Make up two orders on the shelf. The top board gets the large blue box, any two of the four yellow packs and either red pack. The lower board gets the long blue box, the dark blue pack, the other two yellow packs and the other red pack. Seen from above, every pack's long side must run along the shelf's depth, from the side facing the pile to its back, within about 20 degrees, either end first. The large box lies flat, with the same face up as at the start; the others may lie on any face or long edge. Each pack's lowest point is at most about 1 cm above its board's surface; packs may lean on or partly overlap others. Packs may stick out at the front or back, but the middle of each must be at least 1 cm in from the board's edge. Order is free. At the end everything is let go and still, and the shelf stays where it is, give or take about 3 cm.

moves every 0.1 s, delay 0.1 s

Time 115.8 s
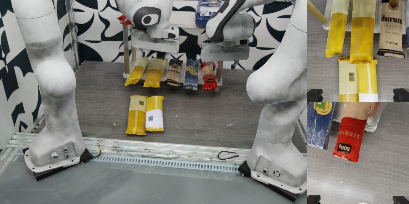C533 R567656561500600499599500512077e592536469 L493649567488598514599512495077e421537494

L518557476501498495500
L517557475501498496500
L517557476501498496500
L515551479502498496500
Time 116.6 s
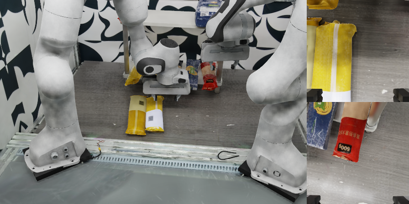C533 R567656561500600499599500512077e592536469 L506689549499599517600501500077e451549503

L504517493
L501510495
L499504498
hold
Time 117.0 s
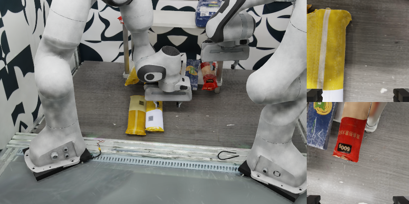C533 R567656561500600499599500512077e592536469 L508695547499598517600500501077e456552504

L498501499
L498501498
L498501498
hold
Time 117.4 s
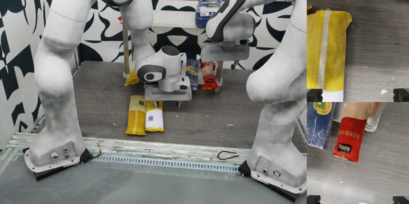C533 R567656561500600499599500512077e592536469 L507695548499598518600500501077e456552504

hold
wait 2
L499502501500500499500
L498505501500499499500
L497507502
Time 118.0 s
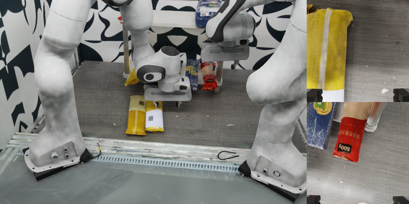C533 R567656561500600499599500512077e592536469 L507695547500598517600500502077e456553504

L498508502
L500507502
L501506502500499499500
L501507502
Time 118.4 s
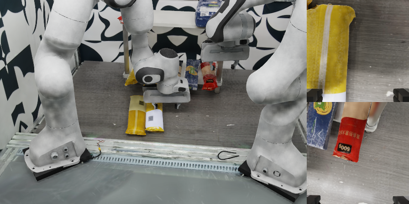C533 R567656561500600499599500512077e592536469 L506697547500598517600500502077e458554504

L500508502
L501508501
L500500500
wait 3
L500502500
L500503500
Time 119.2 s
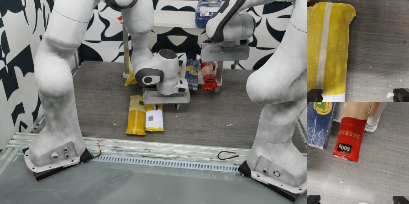C533 R567656561500600499599500512077e592536469 L506698547501598517600499503077e458555505

L508503500
L516503501
L525503501
L527503500
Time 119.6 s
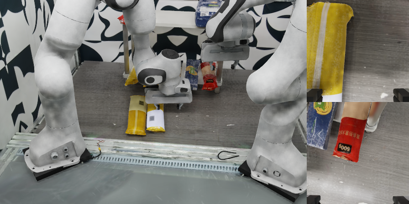C533 R567656561500600499599500512077e592536469 L510698548501598517600499503077e459555505

L525503500
L523503500
L515496500
L508489500
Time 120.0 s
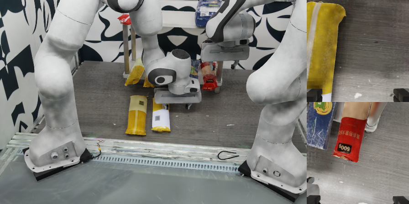C533 R567656561500600499599500512077e592536469 L519698548501598517600499503077e462557505

L488491494499500495500
L474496487497501490500
L464503482496502487500
L468502484496501488500
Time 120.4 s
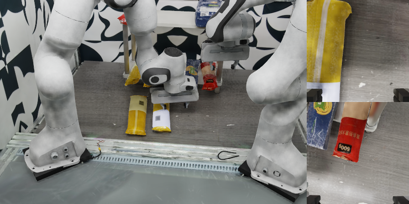C533 R567656561500600499599500512077e592536469 L514696544510598515599490502077e458554505

L473499485497501488500
L472500483497501488500
L481500491498501493500
L494500498
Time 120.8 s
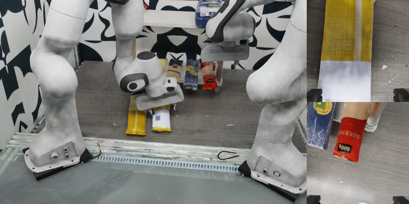C533 R567656561500600499599500512077e592536469 L501696538526596511597474502077e453553510

L507499501
L504500499
hold
hold
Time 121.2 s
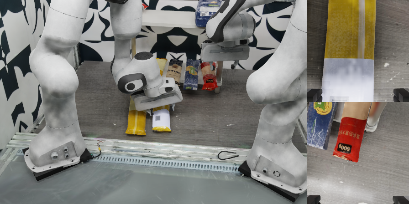C533 R567656561500600499599500512077e592536469 L502696537526596510596474502077e453553511

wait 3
L498502499
L495504498500502500500
L494504498
L494504500500502500500
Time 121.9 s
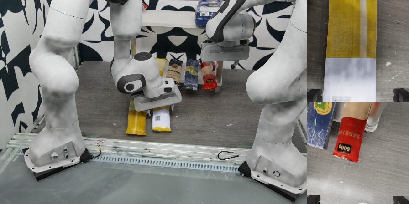C533 R567656561500600499599500512077e592536469 L501697537526596510596474500077e453554512

L495505500
L496505499
L498506499501501500500
L500506500
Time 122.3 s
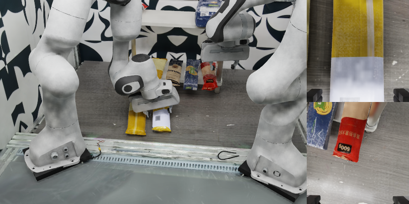C533 R567656561500600499599500512077e592536469 L499699537526596509596474498077e454555513

L501506500
L503507500
L504506501
L504505501
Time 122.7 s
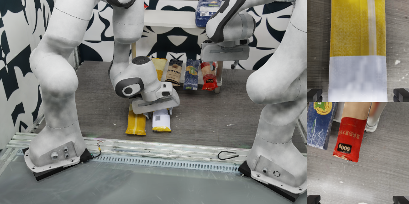C533 R567656561500600499599500512077e592536469 L499701537526596510596474498077e456557513

L504504501500500504500
L505504500500499508500
L506502500500499507500
L504501499501499508500
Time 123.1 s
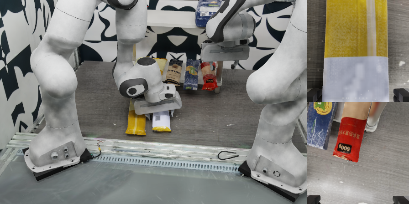C533 R567656561500600499599500512077e592536469 L501703537520598510598480498077e458557511

L499504501501499511500
L501504501501499513500
L503504500500499513500
L500502502500499507500
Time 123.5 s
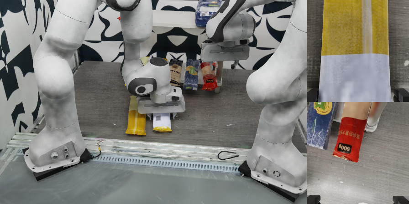C533 R567656561500600499599500512077e592536469 L502704536504599510600496499077e460556506

L500500502
hold
hold
L500501500500500500460
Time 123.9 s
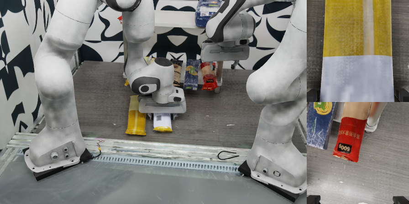C533 R567656561500600499599500512077e592536469 L502705537500599510600500499077e461556505

L500501500500500500460
L500501500500500500460
L500501500500500500460
L500501500500500500460
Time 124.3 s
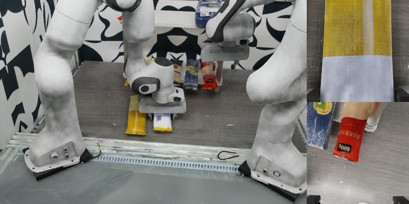C533 R567656561500600499599500512077e592536469 L502705537501599510600500499074e461556505

hold
L500497493
L500494486
L500487475
L500481471
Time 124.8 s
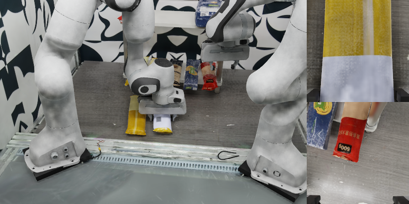C533 R567656561500600499599500512077e592536469 L502704533500600510600500499073e459555502

L499468474
L498458478
L499451489
L498452495
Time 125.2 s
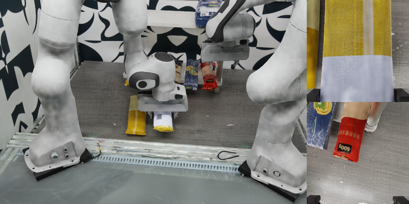C533 R567656561500600499599500512077e592536469 L502690523501599510600499499073e449546494

L499466500
L499477499
L500491498
L500496500
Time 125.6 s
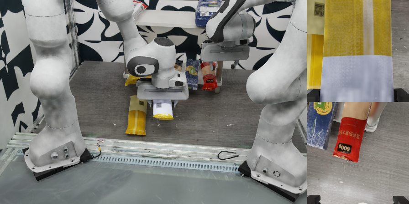C533 R567656561500600499599500512077e592536469 L501678522501600510600500499073e434539491

L500498501
hold
hold
hold
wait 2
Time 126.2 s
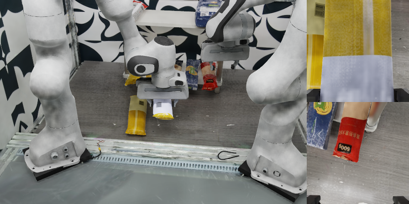C533 R567656561500600499599500512077e592536469 L501677522501599510600499499073e433539491

hold
hold
L500491501
L499481503500501500490
L497464505
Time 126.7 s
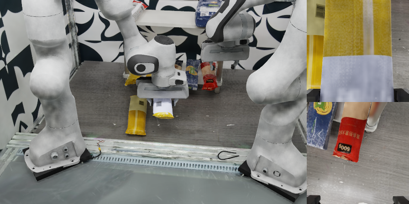C533 R567656561500600499599500512077e592536469 L501675522501599510600499499073e430538491

L495456507500502500490
L493447508500503500490
L493442509
L493439509501502501490
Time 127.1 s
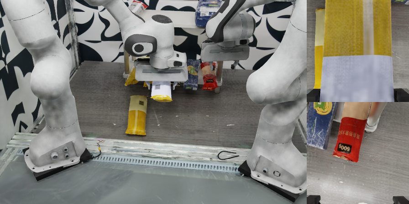C533 R567656561500600499599500512077e592536469 L500656525502599510600499496073e410536489

L494439509501503501490
L495441508500503501490
L495440509500503500490
L495440514
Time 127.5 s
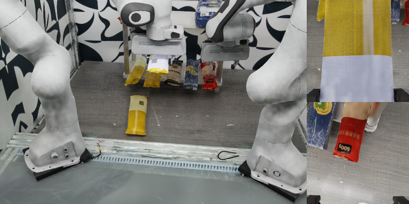C533 R567656561500600499599500512077e592536469 L497630529502599511600499493073e390538486

L494442519500503500490
L494453533499504501490
L495461544499503501490
L496479555500503501490
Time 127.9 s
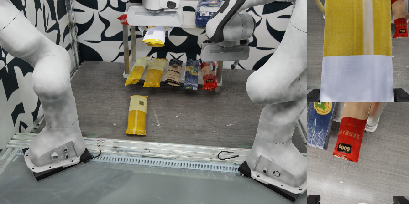C533 R567656561500600499599500512077e592536469 L494607540502599511599499489073e385540484

L498490559500503500490
L498502560500503500490
L498504561500503500490
L499505561500503500490
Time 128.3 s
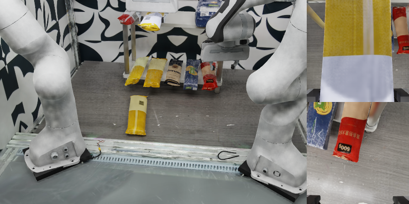C533 R567656561500600499599500512077e592536469 L490604565502599511599500485073e394538488

L500504561500503499490
L500504561500503499490
L499504559500503500490
L500505554500503500490
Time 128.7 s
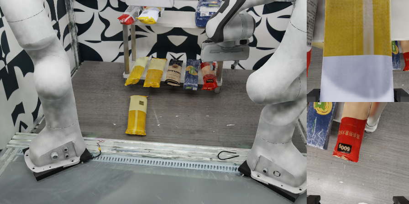C533 R567656561500600499599500512077e592536469 L488606590502599511598500482073e408537495

L501505549
L502508540500502499490
L502512535
L503517524
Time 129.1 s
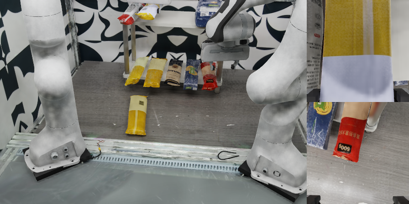C533 R567656561500600499599500512077e592536469 L487609609502599511598500480073e424539501

L503519518
L503515509
L503511507
L503505503
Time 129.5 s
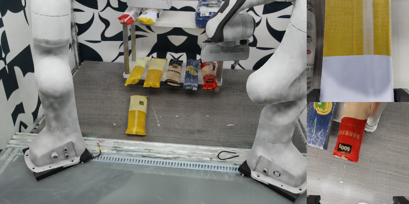C533 R567656561500600499599500512077e592536469 L487616615502599511598500479073e431541504

L502502502
L502500501
L502500502
L502500501
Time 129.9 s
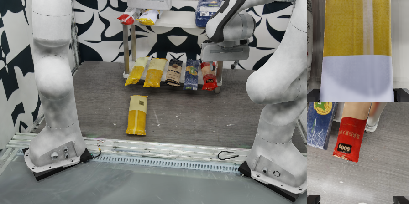C533 R567656561500600499599500512077e592536469 L488617615502599511598500479073e432541505

hold
hold
hold
L500503501500501500514
